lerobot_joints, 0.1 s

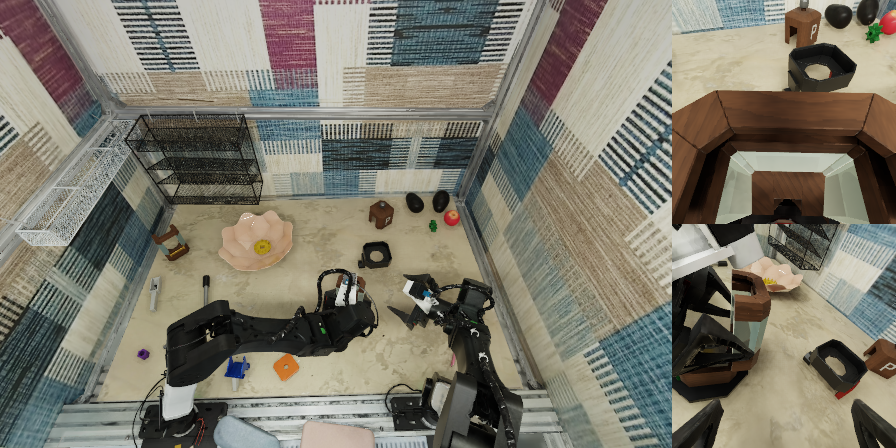R joints -23 60 21 -6 -69 -61, 257 -245 134, 60 75 -27, 80 -53 29, 92. L joints -71 115 70 2 -47 -34, 278 -114 90, 85 -23 -47, -26 -96 0, 76. Camera -132 -73 893, 64 -1 -77, -3 -100 -1
{"right_j1.pos": -23.3, "right_j2.pos": 59.8, "right_j3.pos": 21.0, "right_j4.pos": -6.4, "right_j5.pos": -69.2, "right_j6.pos": -61.4, "right_grip.pos": 100, "left_j1.pos": -71.2, "left_j2.pos": 115.0, "left_j3.pos": 70.2, "left_j4.pos": 2.1, "left_j5.pos": -46.9, "left_j6.pos": -33.6, "left_grip.pos": 82}

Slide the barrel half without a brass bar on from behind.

{"right_j1.pos": -23.3, "right_j2.pos": 59.8, "right_j3.pos": 21.0, "right_j4.pos": -6.4, "right_j5.pos": -69.2, "right_j6.pos": -61.4, "right_grip.pos": 100, "left_j1.pos": -71.7, "left_j2.pos": 113.7, "left_j3.pos": 68.7, "left_j4.pos": 1.1, "left_j5.pos": -45.6, "left_j6.pos": -34.6, "left_grip.pos": 70}
